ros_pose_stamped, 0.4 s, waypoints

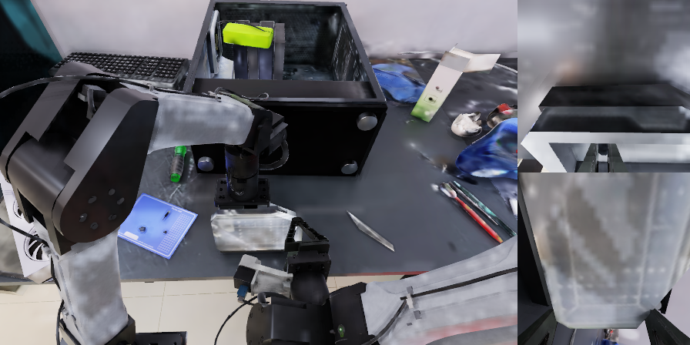R 170 -69 85, 97 7 -24, 24 0 97, 80. L 239 28 37, -15 2 -99, -2 -100 -2, 10. Camera -67 10 564, 63 -3 -77, -3 -100 1
right_pose: {position: {x: 0.1698, y: -0.0694, z: 0.0849}, orientation: {x: 0.542, y: 0.570, z: 0.455, w: 0.417}}
right_gripper: {position: 0.0797}
left_pose: {position: {x: 0.2395, y: 0.0281, z: 0.0369}, orientation: {x: -0.997, y: 0.007, z: 0.074, w: 0.011}}
left_gripper: {position: 0.0098}

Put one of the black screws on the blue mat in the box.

right_pose: {position: {x: 0.1697, y: -0.0693, z: 0.0850}, orientation: {x: 0.542, y: 0.571, z: 0.455, w: 0.417}}
right_gripper: {position: 0.0699}
left_pose: {position: {x: 0.2409, y: 0.0270, z: 0.0380}, orientation: {x: -0.997, y: 0.007, z: 0.072, w: 0.009}}
left_gripper: {position: 0.0246}
